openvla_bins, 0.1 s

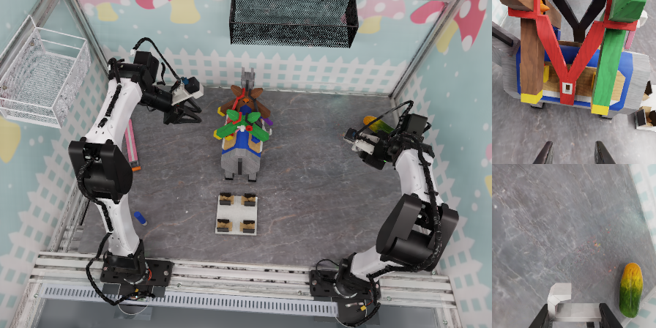R 365 -52 948, -23 -14 96, 43 -90 -3, 37. L -144 -144 890, 77 26 58, 6 88 -48, 32. Camera 944, 1 -49 -87

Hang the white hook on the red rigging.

107 127 124 140 120 120 0 132 133 114 126 116 111 89
